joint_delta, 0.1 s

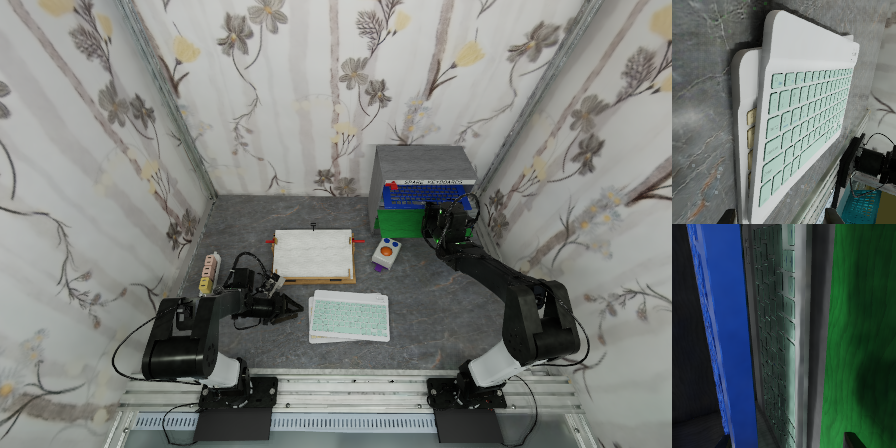R joints 9 93 58 13 9 93, 489 -251 210, 93 0 -38, -38 0 -93, 48. L joints 2 86 27 -19 60 -13, 208 168 55, 11 -86 -50, 8 -49 87, 39. Camera -107 61 878, 63 -1 -78, 0 -100 2

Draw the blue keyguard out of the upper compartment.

R506536436752517481501
